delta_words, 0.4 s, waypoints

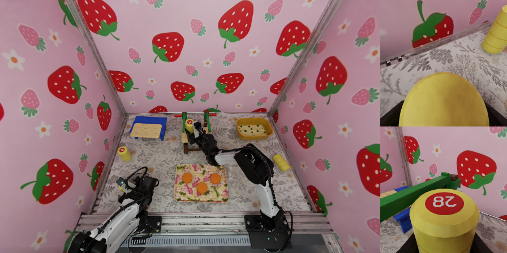R -3 717 583, -53 -1 84, 85 0 53, 56. L -339 840 273, -74 50 45, 50 -2 86, 94. Camera 893, 0 77 64, 100 0 0

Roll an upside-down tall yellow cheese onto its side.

R down 9 away 15 tipnear 2 tipright 1 close 11 L open 1
